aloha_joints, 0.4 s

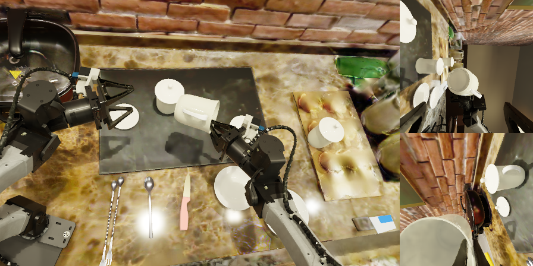R joints 25 81 45 23 -29 87, 352 -54 231, 56 80 -21, -17 -13 -98, 9. L joints -6 61 33 24 45 -88, 317 160 275, 64 -77 -5, 5 -2 100, 92. Camera 1 14 862, 45 -7 -89, 25 -95 20
[-0.104, 1.066, 0.579, 0.416, 0.777, -1.544, 0.99, 0.435, 1.416, 0.783, 0.396, -0.510, 1.520, 0.10]

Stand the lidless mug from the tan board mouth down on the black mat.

[-0.158, 1.046, 0.506, 0.623, 0.731, -1.729, 1.00, 0.540, 1.463, 0.815, 0.615, -0.399, 1.582, 0.00]
